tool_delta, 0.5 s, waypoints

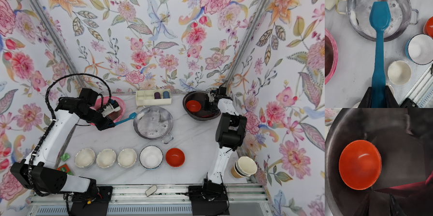R 303 773 642, -24 83 51, 94 33 -9, 30. L -264 617 403, 40 89 23, 64 -9 -76, 19. Camera 872, 0 77 64, 100 0 0

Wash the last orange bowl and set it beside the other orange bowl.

R513499516498506510499 L500500500500500500481
